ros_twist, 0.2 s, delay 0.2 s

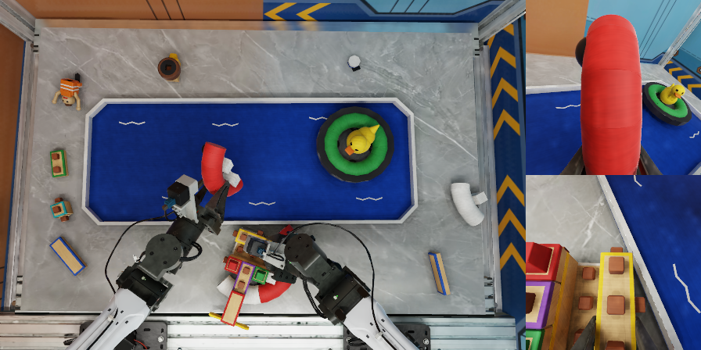R 218 -24 50, 23 63 -74, 94 -34 0, 31. L 351 80 145, 84 -48 -26, -40 -86 33, 40. Camera 301 -10 860, 10 -1 -100, 1 -100 1

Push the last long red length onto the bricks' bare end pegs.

right_twist: {linear: {x: 0.139, y: -0.044, z: 0.078}, angular: {x: 0.04, y: -0.10, z: 0.69}}
right_gripper: {position: 0.000}
left_twist: {linear: {x: -0.039, y: 0.053, z: -0.004}, angular: {x: -0.03, y: 0.19, z: -0.36}}
left_gripper: {position: 0.000}
